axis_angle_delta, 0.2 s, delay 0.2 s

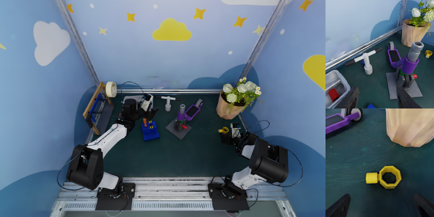R 332 -398 49, 84 10 -53, 10 -99 -3, 90. L 402 106 254, 70 -66 -27, -68 -73 0, 57. Camera -142 54 870, 65 0 -76, 0 -100 0

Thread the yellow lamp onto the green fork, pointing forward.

right position: 0.9 -0.3 0.2; rotation: -0.46 -0.68 0.58 3.7; gripper: 9.0
left rotation: -0.42 -0.35 -0.84 0.1; gripper: 5.8
